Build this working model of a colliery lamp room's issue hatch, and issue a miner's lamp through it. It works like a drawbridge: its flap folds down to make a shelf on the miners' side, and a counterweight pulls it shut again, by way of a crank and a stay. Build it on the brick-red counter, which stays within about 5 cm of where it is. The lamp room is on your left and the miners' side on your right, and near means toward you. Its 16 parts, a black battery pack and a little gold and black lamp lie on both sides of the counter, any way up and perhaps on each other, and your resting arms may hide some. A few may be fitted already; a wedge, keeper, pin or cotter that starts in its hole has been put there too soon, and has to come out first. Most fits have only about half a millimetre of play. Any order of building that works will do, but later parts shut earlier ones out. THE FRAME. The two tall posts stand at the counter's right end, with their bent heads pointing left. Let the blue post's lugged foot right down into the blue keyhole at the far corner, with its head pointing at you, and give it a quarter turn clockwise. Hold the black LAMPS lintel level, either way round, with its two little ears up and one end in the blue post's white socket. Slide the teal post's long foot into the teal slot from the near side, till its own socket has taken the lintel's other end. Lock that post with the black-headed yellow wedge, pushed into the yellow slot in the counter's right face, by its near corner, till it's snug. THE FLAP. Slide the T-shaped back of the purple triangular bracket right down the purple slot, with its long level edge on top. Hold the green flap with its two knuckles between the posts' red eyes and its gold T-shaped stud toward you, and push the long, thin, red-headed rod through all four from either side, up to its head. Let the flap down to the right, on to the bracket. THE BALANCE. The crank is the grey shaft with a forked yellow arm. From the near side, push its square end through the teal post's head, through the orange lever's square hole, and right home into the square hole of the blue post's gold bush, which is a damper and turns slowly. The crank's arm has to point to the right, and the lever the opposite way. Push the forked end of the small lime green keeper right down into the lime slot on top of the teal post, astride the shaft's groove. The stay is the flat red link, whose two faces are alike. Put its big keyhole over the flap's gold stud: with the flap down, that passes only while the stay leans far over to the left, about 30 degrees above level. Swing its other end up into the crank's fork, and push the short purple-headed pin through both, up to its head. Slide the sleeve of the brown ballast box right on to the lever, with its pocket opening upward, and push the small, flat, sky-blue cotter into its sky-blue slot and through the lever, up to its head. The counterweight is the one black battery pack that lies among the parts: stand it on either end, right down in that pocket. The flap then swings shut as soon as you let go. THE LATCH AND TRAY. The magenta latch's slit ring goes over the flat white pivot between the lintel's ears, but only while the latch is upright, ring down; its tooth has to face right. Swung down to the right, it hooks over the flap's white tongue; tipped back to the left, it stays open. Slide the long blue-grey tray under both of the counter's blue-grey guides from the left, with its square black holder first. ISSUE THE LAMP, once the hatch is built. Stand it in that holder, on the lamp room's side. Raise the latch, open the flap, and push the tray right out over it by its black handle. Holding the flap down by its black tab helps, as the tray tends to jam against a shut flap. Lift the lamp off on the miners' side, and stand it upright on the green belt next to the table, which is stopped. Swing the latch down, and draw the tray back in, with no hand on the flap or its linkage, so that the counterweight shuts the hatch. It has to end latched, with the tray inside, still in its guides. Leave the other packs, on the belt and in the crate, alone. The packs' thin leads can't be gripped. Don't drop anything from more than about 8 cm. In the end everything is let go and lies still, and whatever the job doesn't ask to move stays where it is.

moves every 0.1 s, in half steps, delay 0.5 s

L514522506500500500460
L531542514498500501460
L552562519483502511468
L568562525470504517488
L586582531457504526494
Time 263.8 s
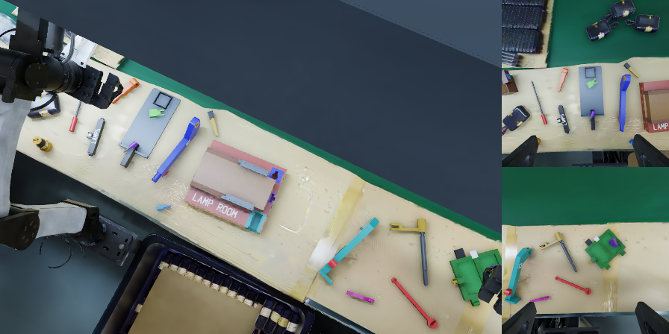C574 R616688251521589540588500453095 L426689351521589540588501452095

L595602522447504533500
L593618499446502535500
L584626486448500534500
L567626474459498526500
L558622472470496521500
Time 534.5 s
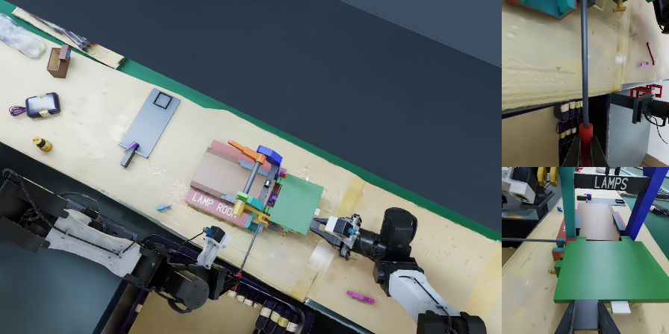C574 R537744285413533537538496593022 L494749253573568498565429471011

R507506492488500499490
R514500491487498500490
R520492490485494501490
R523486489484492503490
R524484486484492503490
R527482482485492505490
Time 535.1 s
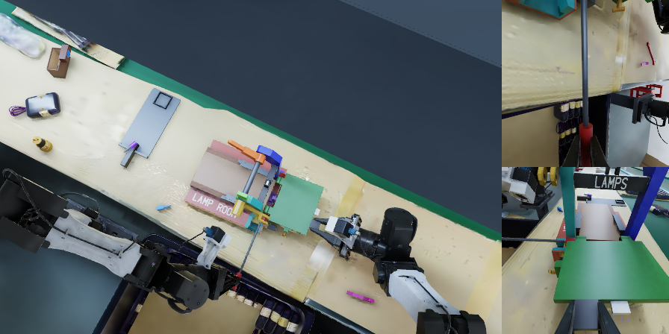C574 R538744285413532537538496593022 L494749253573568498565429472011

R522486485490494503490
R513484489497494504490
R504476500509494505490
R504470507515494504490
R503470510518496505490
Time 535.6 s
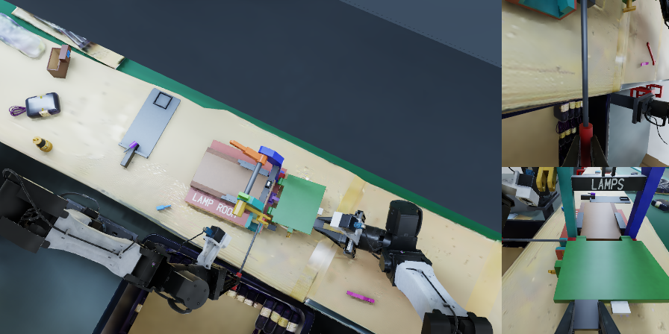C574 R541743284411535530534507594022 L494749253573568498565429472011

R503472512516496506490
R503472512516496506490
R503474510515498504490
R499480507511498504490
R499486503507498501490
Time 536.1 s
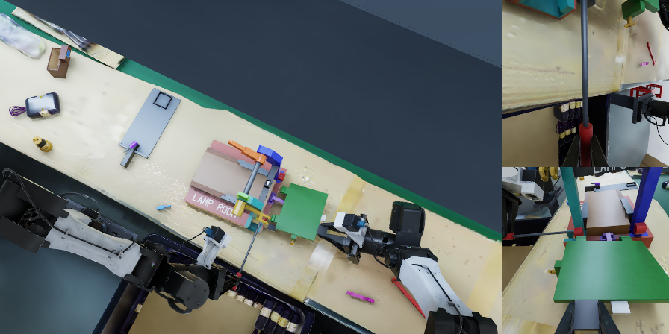C574 R542745282411538526533514593022 L494749253573568498565429472011

R499490503
R499492503
R501494502
R501494502
R501496502
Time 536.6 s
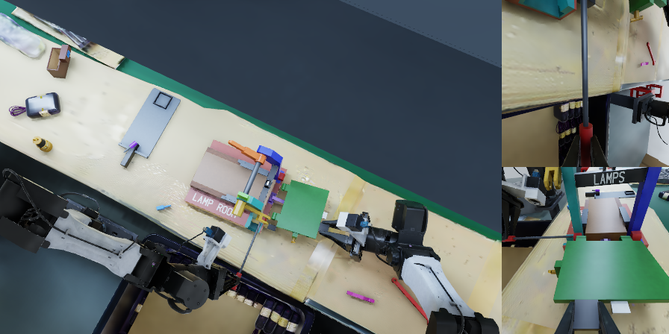C574 R542742283410534526531510594022 L494749253573568498565429472011

hold
hold
hold
hold
R498504501
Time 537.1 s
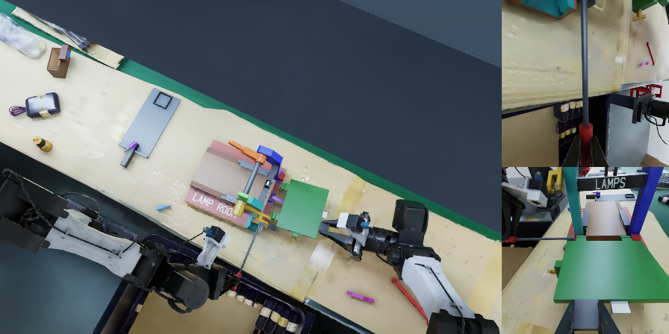C574 R542741283410534527531508595022 L494749253573568498565429472011

R495508503
R493510504
R492514506
R492518506
R488522503
R489524501
R490526498493502499490
R495526498493502499490
R497528499490502498490
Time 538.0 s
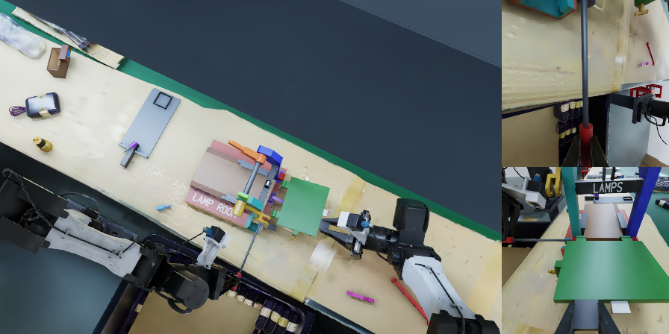C574 R542740284410533528532506595022 L494749253573568498565429472011

R498530501490502498490
R499530503490502498490
R499530503490502498490
R499526503490502498490
R496526500494504496490
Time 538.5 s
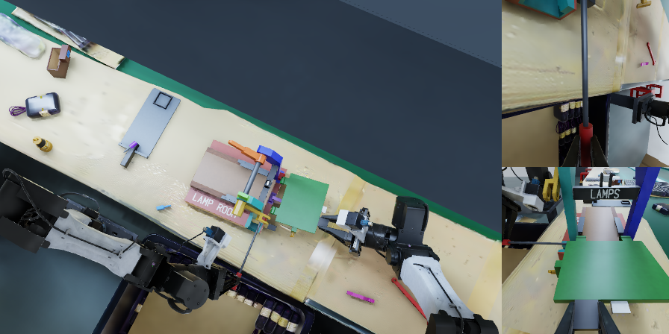C574 R542739286410532529532503595022 L494749253573568498565429472011

R492528497496508495490
R490530494499510494490
R488532488501512493490
R488522495505512493490
R489514501509514491490
